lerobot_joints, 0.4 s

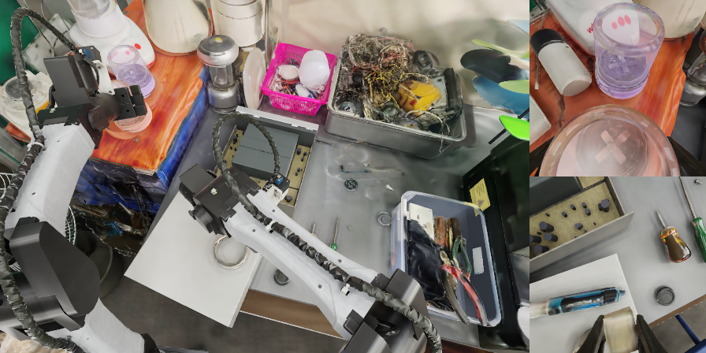R joints 52 116 106 -80 21 88, 285 36 134, 27 -23 -94, -60 -80 2, 29. L joints 17 109 97 -22 1 -1, 536 391 235, 80 23 -56, 29 -96 3, 93. Camera 84 9 699, 50 4 -86, 9 -100 1
{"right_j1.pos": 51.7, "right_j2.pos": 115.9, "right_j3.pos": 105.6, "right_j4.pos": -80.1, "right_j5.pos": 20.5, "right_j6.pos": 88.1, "right_grip.pos": 32, "left_j1.pos": 17.3, "left_j2.pos": 109.1, "left_j3.pos": 97.2, "left_j4.pos": -22.2, "left_j5.pos": 1.1, "left_j6.pos": -1.1, "left_grip.pos": 100}

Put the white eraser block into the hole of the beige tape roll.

{"right_j1.pos": 57.7, "right_j2.pos": 119.0, "right_j3.pos": 111.9, "right_j4.pos": -84.1, "right_j5.pos": 18.3, "right_j6.pos": 90.4, "right_grip.pos": 0, "left_j1.pos": 17.3, "left_j2.pos": 109.1, "left_j3.pos": 97.2, "left_j4.pos": -22.2, "left_j5.pos": 1.1, "left_j6.pos": -1.1, "left_grip.pos": 100}
